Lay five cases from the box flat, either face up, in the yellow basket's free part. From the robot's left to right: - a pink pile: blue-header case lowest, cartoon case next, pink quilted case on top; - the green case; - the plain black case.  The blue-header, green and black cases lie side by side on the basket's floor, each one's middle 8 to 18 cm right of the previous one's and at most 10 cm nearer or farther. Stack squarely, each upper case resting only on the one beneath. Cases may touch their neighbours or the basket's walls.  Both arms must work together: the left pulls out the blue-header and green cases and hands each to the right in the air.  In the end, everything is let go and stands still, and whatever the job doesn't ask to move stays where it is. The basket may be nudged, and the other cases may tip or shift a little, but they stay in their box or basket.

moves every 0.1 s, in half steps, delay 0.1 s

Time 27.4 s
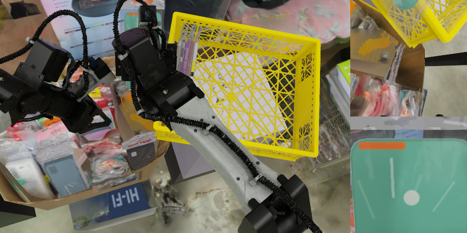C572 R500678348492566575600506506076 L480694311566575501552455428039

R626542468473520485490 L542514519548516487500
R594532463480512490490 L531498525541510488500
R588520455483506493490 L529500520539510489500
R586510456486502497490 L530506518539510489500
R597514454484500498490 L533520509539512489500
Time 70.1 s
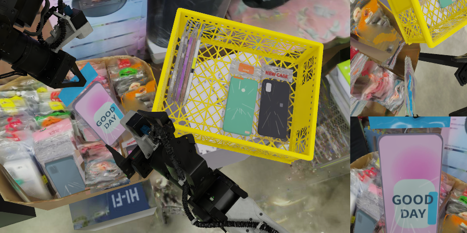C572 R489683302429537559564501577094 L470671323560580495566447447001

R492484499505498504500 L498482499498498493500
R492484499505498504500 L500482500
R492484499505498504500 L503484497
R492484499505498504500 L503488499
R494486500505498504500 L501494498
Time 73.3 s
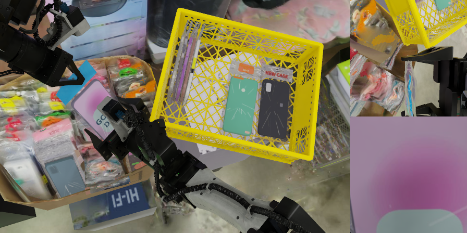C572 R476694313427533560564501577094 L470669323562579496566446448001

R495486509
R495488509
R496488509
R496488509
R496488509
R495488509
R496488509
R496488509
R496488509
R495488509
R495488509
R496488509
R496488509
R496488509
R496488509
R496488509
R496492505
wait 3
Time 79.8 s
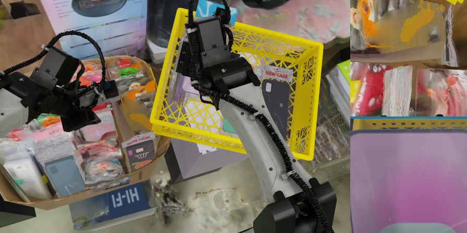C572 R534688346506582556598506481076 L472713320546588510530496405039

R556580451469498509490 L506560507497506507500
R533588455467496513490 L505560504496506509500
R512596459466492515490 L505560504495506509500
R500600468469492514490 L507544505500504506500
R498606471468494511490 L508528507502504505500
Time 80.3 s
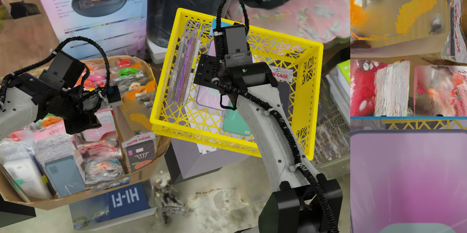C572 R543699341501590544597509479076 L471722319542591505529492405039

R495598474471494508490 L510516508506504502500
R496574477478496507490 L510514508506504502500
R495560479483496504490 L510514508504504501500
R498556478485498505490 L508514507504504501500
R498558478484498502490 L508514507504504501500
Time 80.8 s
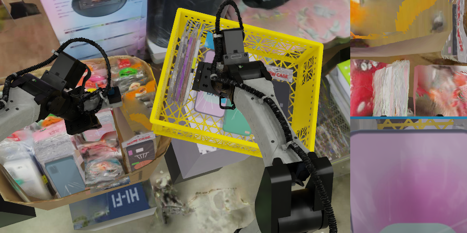C572 R543710341496594534597511481076 L471723319542591505529492405039

R499560474484498502490 L508514507504504501500
R499556474484500502490 L508514507504504501500
R499552474484500502490 L508514507504504501500
R501552475484500502490 L507512505
R501552475484500502490 L505508504
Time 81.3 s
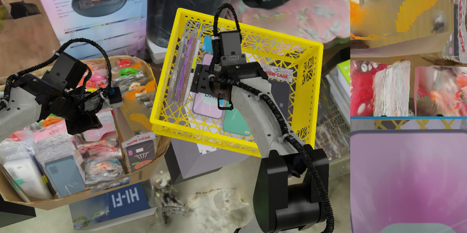C572 R542715341495595532598512481076 L472724319541591505528492404039

R502546473485500501490 L503502503
R502540473485500501490 L503500503
R503536471487500501490
R503534471487500501490
R503534471487500501490
R505534472487500499490
R505534472486500499490
R505534472486500499490
R505534472486500499490
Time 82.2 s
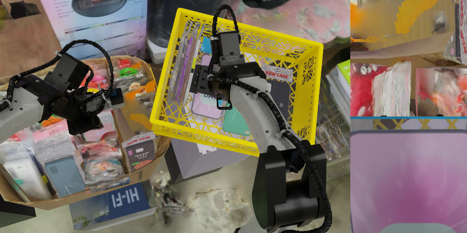C572 R542717341494595531597512481076 L472725320541591505528493404039

R505534472486500499490
R505532472487500499490
R505530472487500499490
R502520477489500500490
R501512486493500502490
R501512486493500502490
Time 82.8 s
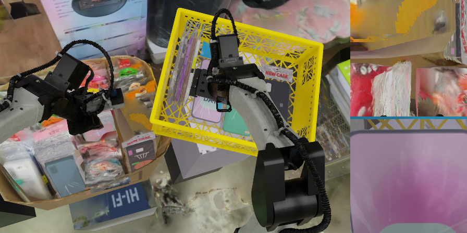C572 R542720339495596528598511481076 L472725320541591505527493404039

R501510486493500502490
R501512486494500500490
R503512486494500500490
R503512486494500500490
R503512486494500500490
R503512486494500500490
R503512486494500500490
R503510486494500500490
R502508488
R501504492
R499502491
R499504491
R499508491 L498506499499500502486
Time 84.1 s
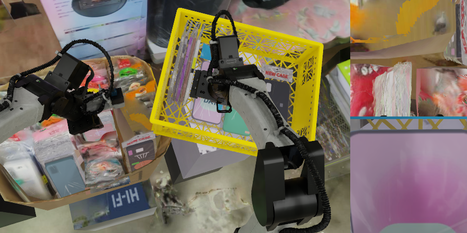C572 R542721339495596527598511481076 L472725320541591506527493404039

R497514490 L499512497497500501486
R497514490 L499512497497500501492
R496514494 L497516497497500503500
R496512499 L497516497
R495510502 L497516497495500502500
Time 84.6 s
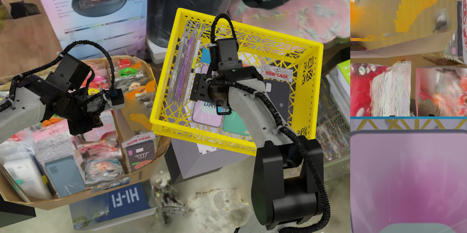C572 R543723337495597525598510480076 L472727320540591504528492404026

R494512504 L497518497
R493512506 L496520494495500502500
R492510505 L496516494
R493510506 L496518494495500502500
R493510506 L495520492494500504500
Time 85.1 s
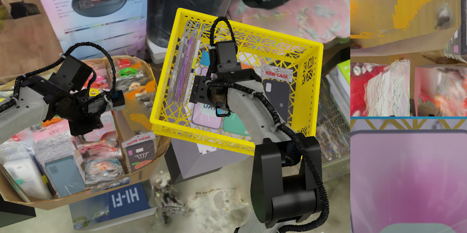C572 R543725336495597524598510480076 L472730319539592503528491404026

R493510506 L495520492494500504500
R494508504 L495520492494500504500
R493502506 L492526488492500503500
R493500506 L492528486492500505500
R493498506 L491532484490500505500
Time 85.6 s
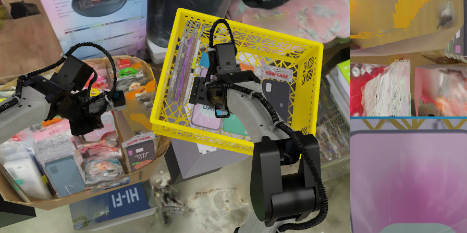C572 R543727336495597524598510480077 L472731320539592502528490404025

R494498504 L489538483489500506500
R494498504 L488542480488500508500
R500500500500500500490 L500500500500500500500
L500500500
hold
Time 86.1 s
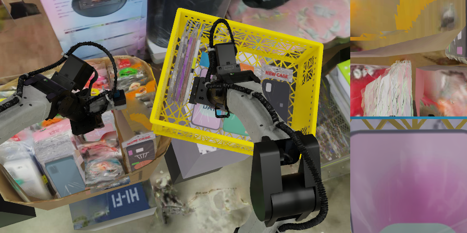C572 R543727336495597525598510480077 L473731320539592502528491404025

hold
L500496500
L500488500503500499500
L501482503503500497500
L500476500505500498500
L500478500
L500478500
L500478500
L500478500
L500478500
L499478502
L500482500
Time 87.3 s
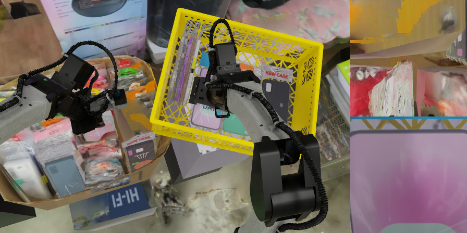C572 R543727336495597525598510480077 L473730321539592503527492404025

L498490499
L497498497
L497500497
L497500497
L497500497
L497500497
L497500497
L497500497
L497500497
L497502497
L497504497
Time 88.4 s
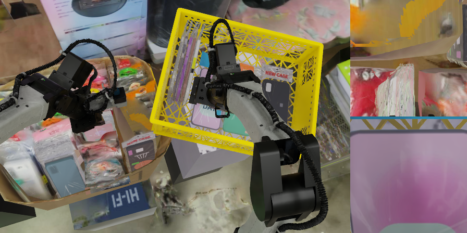C572 R543727336495597525598510480077 L473727321540591505527493404025

L498504495
L497504497
L497504497
L497504497
L497504497
L497504497
L497504497
L498504495
L497504497
L497504497
L499502497
L499502497
R497498501 L499502497498500499486
R492498503502500501490 L499502497498500499486
R493498502 L497508497497500501493
R497498503 L496514494
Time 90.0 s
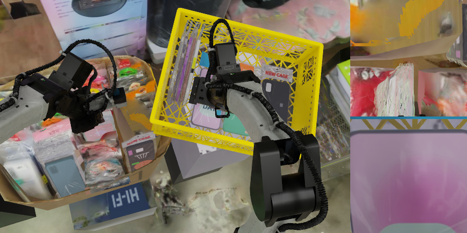C572 R543727336495597525598510480077 L473727321540591505527493404012

R497498503 L496516494495500502500
R497498503 L496522494495500502500
R497498503 L497524497495500502500
R497498503 L497526497492500503500
R497498503 L496532494492500503500
R497498501 L496536494492500505500
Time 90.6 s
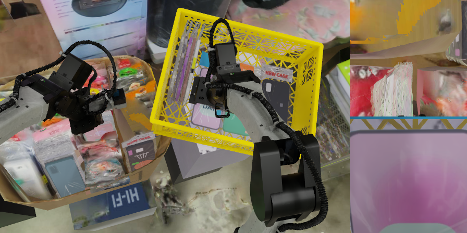C572 R542727337495597525598510480077 L473728321540592504527493404012

L496540494490500505500
L495544492489500506500
L493550491487500506500
L493548491489500506500
L493550491489500506500
L494550489487500506500
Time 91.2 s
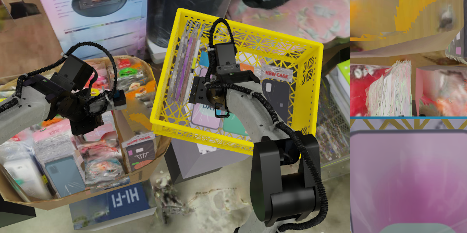C572 R542727337495597525598510481077 L472730320539592503527491404012

L494550489487500506500
L493546491489500506500
L493546491489500506500
L493546491489500506500
L493546491489500506500
L493546491489500506500
L493544491489500506500
R500500500 L500500500500500500500
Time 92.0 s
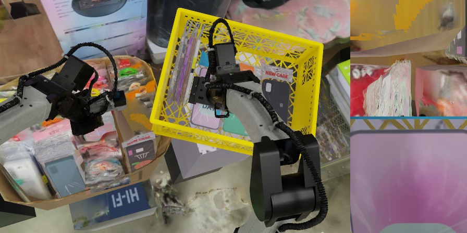C572 R542727337495597525598510480077 L472731320539592502527491404012

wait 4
L500498500
L500494500503500499500
L501490503
L501486503
L501486503
L501486503
L501486503
L501486503
L503486503
L503488503
L502488505
L502488505
L502488505
L502488505
L502488505
L502488505
L503490503
L503492503
L501496503
hold
hold
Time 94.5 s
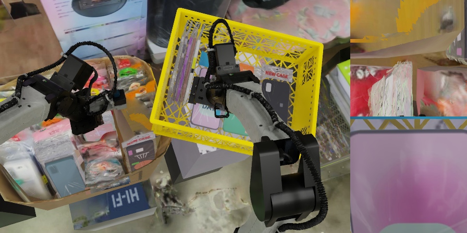C572 R542727337495597525598510480077 L473730321539592504527492404012

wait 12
L502502501
L500504500
L501508498
L499510497
L498510495
L498510495
L498510495
L498510495
L498510495
L498510495
L498510495
L498510495
L498510495
L498510495
L498510495
L497508497
L499506497
L500504500
L500504500
L500504500
hold
L500504500
L500504500
L500504500
L499504497
L499504497
L499504497
L499504497
L499504497
L499504497497500501510
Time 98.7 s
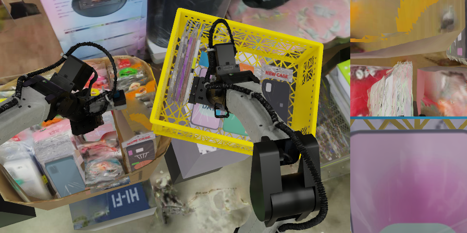C572 R542727337495597525598510480077 L473730320539592504527492404012

L499504497497500501510
L499504497497500501506
hold
L499504497
hold
L499504497497500501491
L499502497497500501491
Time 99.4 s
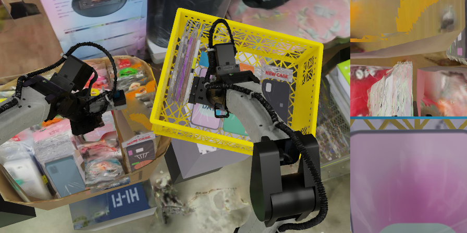C572 R542727337495597525598510480077 L473730320539592504527492404020

L499502497497500501495
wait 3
L500508500
L499514497497500503500
L499518497
L497522497495500502500
L497522497495500502500
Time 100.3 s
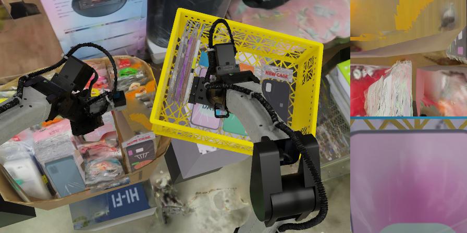C572 R542727337495597525598510480077 L472732320539592503527491404013

L499520497495500502500
L499520497495500502500
L499520497495500502500
L499518497
L499512497
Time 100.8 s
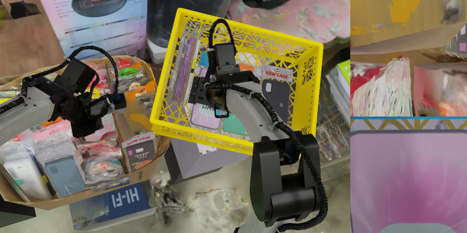C572 R542727337495597525598510480077 L472735319537593500528489405013

L500508500
L500508500
L500508500
L500508500
L500508500
L500508500
L500508500
L500506500
hold
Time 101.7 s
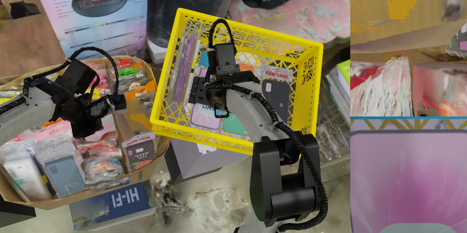C572 R542727337495597525598510480077 L472736319537593499528488405013

hold
hold
hold
R500500500500500500514 L500500500500502500487
R500500500500500500509 L500502500501502498487
R500500500500500500505 L499500502503504497500
